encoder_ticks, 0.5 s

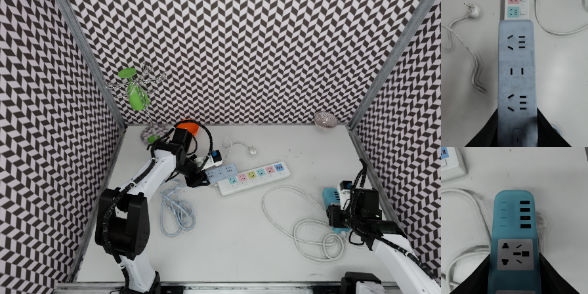R joints -4 53 29 -30 0 -2, 248 -323 83, 55 -5 -83, -4 -100 3, 56. L joints -14 102 81 -51 26 54, 366 142 125, 15 -49 -86, -95 -31 2, 44. Camera -86 80 883, 62 1 -79, 0 -100 -1
1997,2656,2376,1701,2046,2022,56,1894,3208,2968,1467,2345,2661,44

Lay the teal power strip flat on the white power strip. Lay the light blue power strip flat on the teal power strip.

1983,2804,2462,1781,1811,1741,15,1895,3208,2968,1467,2345,2661,0
